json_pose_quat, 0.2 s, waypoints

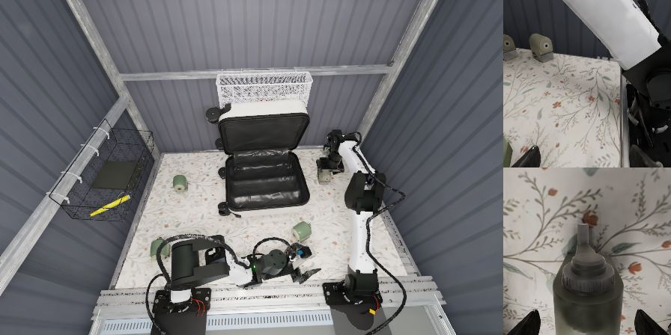R 509 -333 66, 15 0 -99, -3 -100 -1, 74. L 92 -163 105, 21 -96 -21, -98 -22 3, 70. Camera -124 49 873, 65 -1 -76, -4 -100 -2
{"right": {"position": [0.509, -0.333, 0.066], "rotation": [0.003, -0.997, 0.016, -0.073], "gripper": 0.074}, "left": {"position": [0.092, -0.163, 0.105], "rotation": [0.403, 0.614, -0.479, 0.481], "gripper": 0.070}}

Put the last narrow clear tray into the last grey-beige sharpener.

{"right": {"position": [0.480, -0.332, 0.111], "rotation": [0.001, -0.997, 0.019, -0.079]}, "left": {"position": [0.091, -0.164, 0.104], "rotation": [0.404, 0.614, -0.478, 0.481], "gripper": 0.071}}
